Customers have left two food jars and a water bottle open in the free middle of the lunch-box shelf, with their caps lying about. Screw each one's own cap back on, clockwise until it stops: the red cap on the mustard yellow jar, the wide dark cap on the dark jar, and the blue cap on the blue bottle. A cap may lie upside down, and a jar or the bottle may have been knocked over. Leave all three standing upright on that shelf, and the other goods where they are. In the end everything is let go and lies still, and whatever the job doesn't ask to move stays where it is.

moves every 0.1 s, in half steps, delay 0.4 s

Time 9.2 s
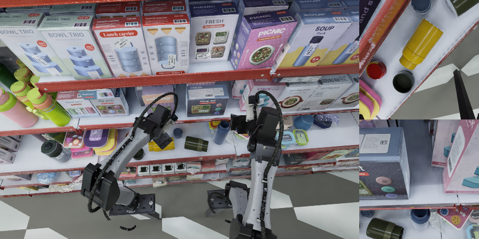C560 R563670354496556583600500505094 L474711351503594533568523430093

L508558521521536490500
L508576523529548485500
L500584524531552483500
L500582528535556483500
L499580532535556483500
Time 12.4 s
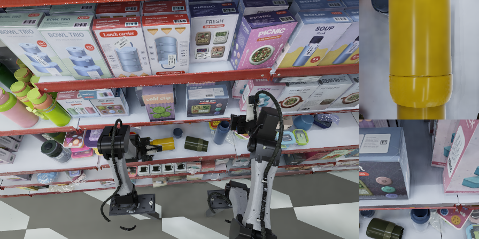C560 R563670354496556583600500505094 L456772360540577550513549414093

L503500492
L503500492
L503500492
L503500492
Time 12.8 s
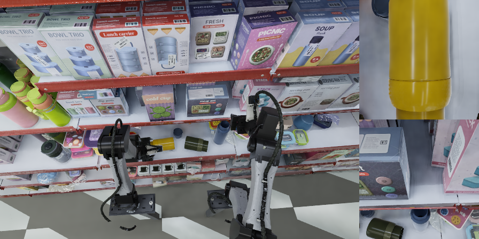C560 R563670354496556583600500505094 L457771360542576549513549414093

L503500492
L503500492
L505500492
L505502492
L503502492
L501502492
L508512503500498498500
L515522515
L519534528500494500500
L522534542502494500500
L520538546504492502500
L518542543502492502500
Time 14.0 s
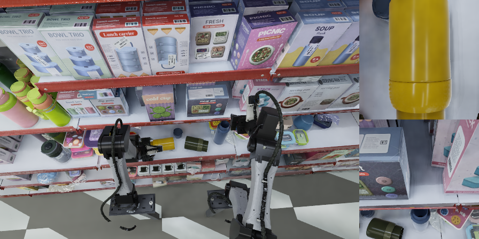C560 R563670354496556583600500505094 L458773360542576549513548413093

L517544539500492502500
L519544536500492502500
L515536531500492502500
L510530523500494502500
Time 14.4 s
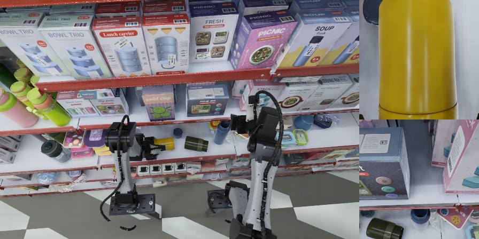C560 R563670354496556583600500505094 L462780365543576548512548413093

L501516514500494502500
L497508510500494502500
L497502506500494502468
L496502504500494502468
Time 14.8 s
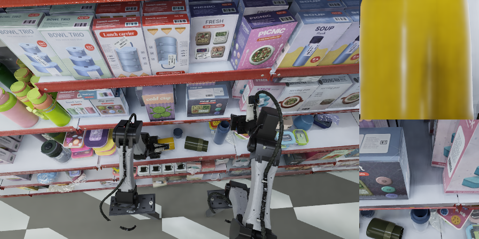C560 R563670354496556583600500505094 L466787369544576548512548413093

L496504502498494502482
L496504502498494502481
L496504502498494502481
R492522497490494505500 L492492495498494502490
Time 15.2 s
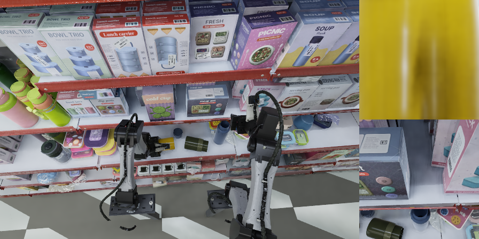C560 R563670354496556583600500505094 L466787370543576549512548413081

R483542493479488512500 L489480487496496502490
R464586481456474526500 L484460477496496500490
R449622470439464537500 L479438472
R444642459428458549500 L498424478501496490490
R441648449425456555500 L513418491504496480490
R440646439427456563500 L544430470495496466490
R440640431430458570500 L565440440480496458490
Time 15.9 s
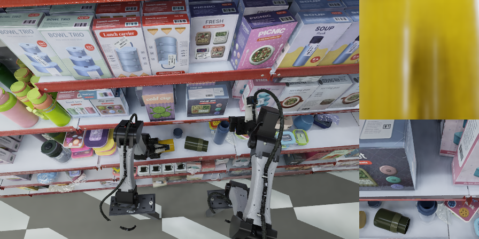C560 R560680353485567572599510511094 L466786364543579544512543411081

R439624425436462576500 L585438414464496455490
R441614427439466580500 L600430405454496456490
R442596431445472579500 L613416414448498456490
R444578439451478579500 L619412417442498459490
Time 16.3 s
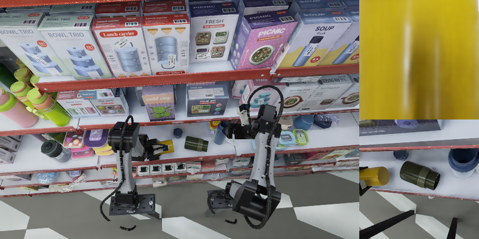C560 R556706348454582534589543516094 L467778358548577542519538410081

R445566447454484574500 L621416417439500463490
R448560456454488572500 L623422415435504468490
R449556466457494560500 L612430426439504471490
R450550478462500550500 L601434437446504477490
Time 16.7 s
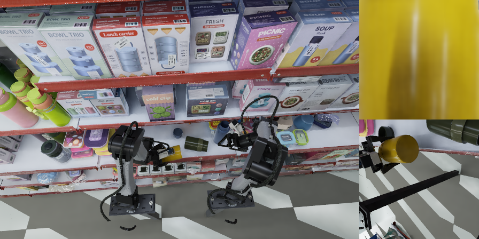C560 R551725340427569503569572507094 L481770346559576527522517404081

R455518486475500532500 L578444455458504480490
R455496488486498521500 L565448468470506483490
R467480491493500513500 L543454486483504485490
R477476490491502511500 L530460497493502487490
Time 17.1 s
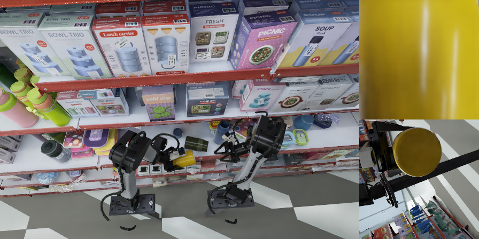C560 R544742332409538482541590487094 L500761332569572500517484403081

R487476491491504511500 L520464502497502488490
R490476495491504509500 L520466504501502488490
R489476493491504509500 L521464506503502488490
R491476493491504509500 L521464508503502486490
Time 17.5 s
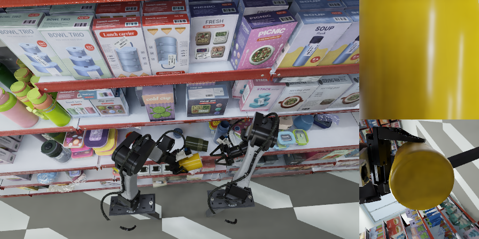C560 R539745331408534479537592485094 L506759328571570491515472405081

R491476493491502509500 L521464508503502486490
R491476493491502509500 L521464508505502486490
R491476493491502509500 L521464510505502486490
R491476493491502509500 L521464510505502486490
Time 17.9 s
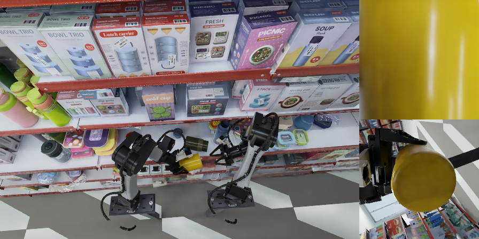C560 R539745331408533480536592486094 L506759327570570490516470406081

R491476493491502509500 L521464510505504486490
R491476493491502509500 L521464510505504486490
R491476493491502509500 L521464510505504486490
R491478493491502509500 L521464510505502488490
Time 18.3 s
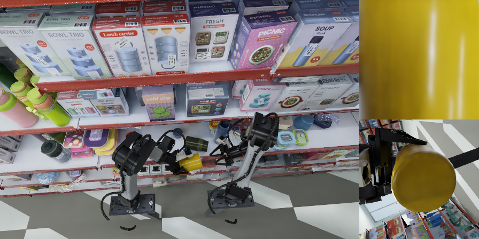C560 R539745331408533480536592486094 L506759327570570489517469406081

R493482493491502507500 L519464510505502488490
R495486492492500505500 L519468510505502488490
R495488492492500505500 L517472509505502490490
R495488492492500505500 L517474509503502490490
R495490492492500505500 L515474509503502490490
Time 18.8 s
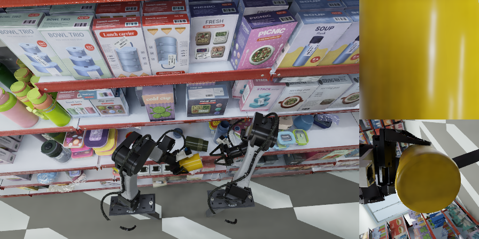C560 R539743332407531481534593485094 L506758327571569490516470406081

R495490492492500503500 L515474509505502490490
R495490492492500503500 L515474509505502490490
R495490492492500503500 L515476509505502492490
R495490492492500503500 L515476509505502492490
R495490494492500503500 L515476509505502492490
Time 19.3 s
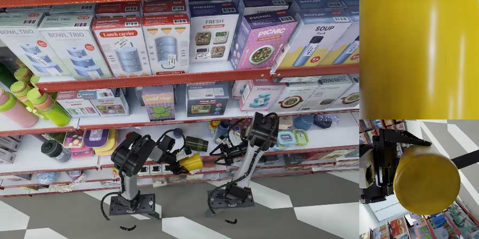C560 R539743332407531481534593484094 L507758327572569489515469406081

R497490494494500503500 L515476509505502492490
R498492496 L515476509505502492490
R500494498 L513478509503502492490
R500494498 L511482507503502494490
R500496498 L506490503
R500496498 L502496502
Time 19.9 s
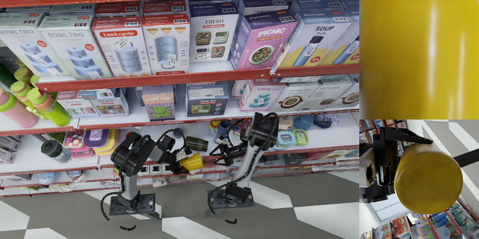C560 R538742331407530480533593483094 L507757327572568490515470406081

R500496498
R500496498
R484504503
R470514507
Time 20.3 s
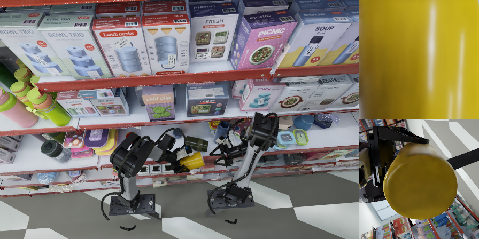C560 R538742331407529480533593483094 L508755328574567490514471405081

R455524510498502502500
R449534513
R445538513500508502500
R445538513500508500500
R447536515500506500500
R450534521
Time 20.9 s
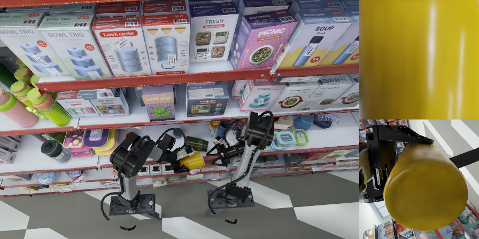C560 R532743331407528478532593482094 L508755328574567490513471405081

R462530519502504500500
R471524515502502500500
R485520513
R493516511
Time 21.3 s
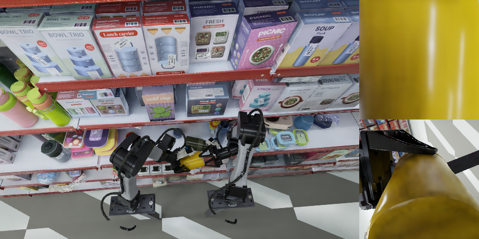C560 R523746330407528476532593481094 L508755328574567490513471405081

R497514510
R499514508
R499514508
R499514506
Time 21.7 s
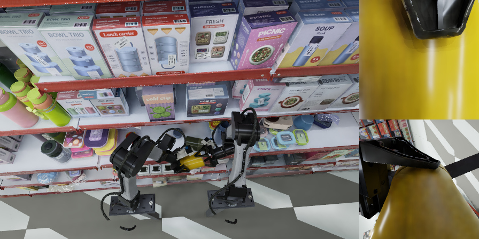C560 R519748331407528476532593481094 L508755328574567490513471405081

R499514506
R499514506
R499514506
R499514506
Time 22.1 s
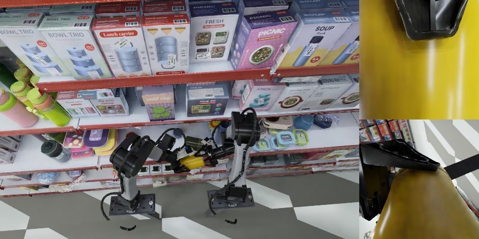C560 R519748331407528476532593481094 L508755328574567490513471405081

R498512504
R500508504
R500504504
hold
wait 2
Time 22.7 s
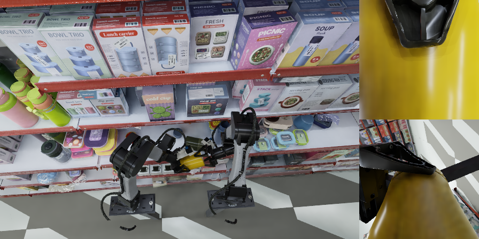C560 R519749332407528477532593481093 L508755328574567490513471405081

hold
R500500502500500500467
R500500502500500500467
R502504502502498498480
R504506500502498498480
R504506500502498498480
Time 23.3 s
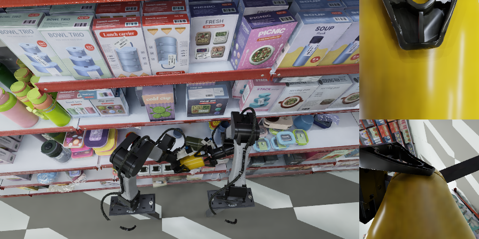C560 R519749332406527478532593481088 L508755328574567490514471405081

R504506500 L502498500500500498514
R504506502 L502498500500500498513
R504504500 L502498500500500498511
L494510499
R500492498 L488518495497496508500
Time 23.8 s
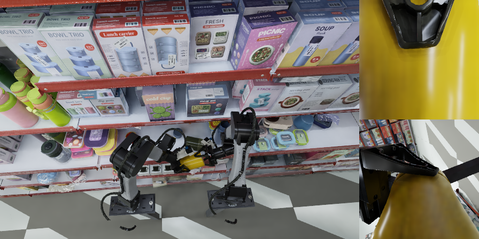C560 R519749332406527478531593480082 L508755328574567490514471405082

R500490498 L487520493497496508500
R500490498 L471510489495498510500
R500490498 L456500484493500511500
R500490498 L440488477489502513500
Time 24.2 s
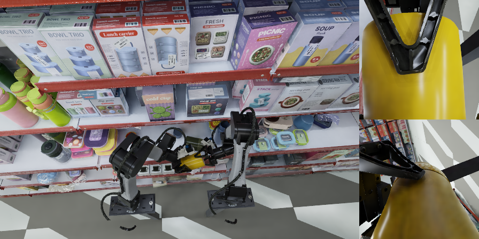C560 R519751332407529477533593483082 L510752329577563490511472405093

R500490498 L427484474487504513500
R500490498 L428484478489502513500
R500490498 L432482486493502513500
R500490498 L426488523505482512500
